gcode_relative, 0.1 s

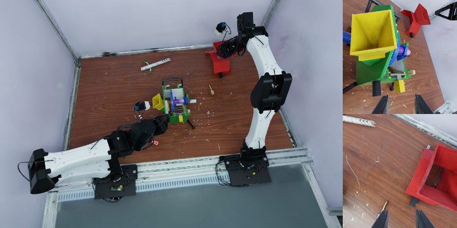R 494 -250 215, 48 32 -82, 52 -86 -3, 30. L 170 59 197, 71 -56 -42, -15 -71 69, 29. Camera -199 45 936, 46 -2 -89, -9 -100 -2

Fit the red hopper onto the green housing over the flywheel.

T1 G91 G1 X3.3 Y-7.6 Z0.8 A-0.4 B0.2 C-1.9 S30.1
T2 G91 G1 X0.0 Y0.0 Z0.0 A0.0 B0.0 C0.0 S28.7
